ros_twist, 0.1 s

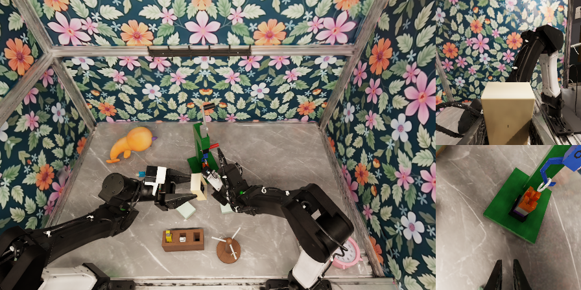R 348 -55 71, 61 39 -69, 72 -63 28, 11. L 198 9 320, -3 -98 18, -99 0 -13, 46. Camera -125 -60 885, 64 0 -77, -1 -100 -1

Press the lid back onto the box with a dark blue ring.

right_twist: {linear: {x: -0.062, y: -0.057, z: -0.011}, angular: {x: -0.71, y: 0.51, z: 0.65}}
right_gripper: {position: 0.010}
left_twist: {linear: {x: 0.000, y: 0.000, z: 0.000}, angular: {x: 0.00, y: 0.00, z: 0.00}}
left_gripper: {position: 0.043}
